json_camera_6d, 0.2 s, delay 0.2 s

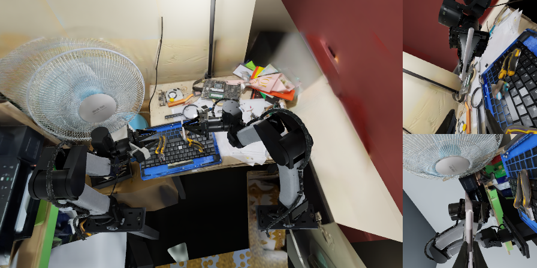R -60 -29 874, -100 6 7, 9 75 66, 7. L -172 10 863, 92 -31 23, 15 84 52, 33. Camera 888, -2 -47 -88
{"right": {"position": [-0.060, -0.029, 0.874], "rotation": [0.016, -0.661, 0.750, 0.091, 0.748, 0.657], "gripper": 0.007}, "left": {"position": [-0.172, 0.010, 0.863], "rotation": [0.356, 0.447, -0.821, 0.151, 0.840, 0.522], "gripper": 0.033}}

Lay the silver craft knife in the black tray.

{"right": {"position": [-0.060, -0.029, 0.874], "rotation": [0.016, -0.661, 0.750, 0.090, 0.748, 0.657], "gripper": 0.001}, "left": {"position": [-0.133, 0.003, 0.845], "rotation": [0.208, 0.616, -0.760, 0.102, 0.759, 0.643], "gripper": 0.033}}
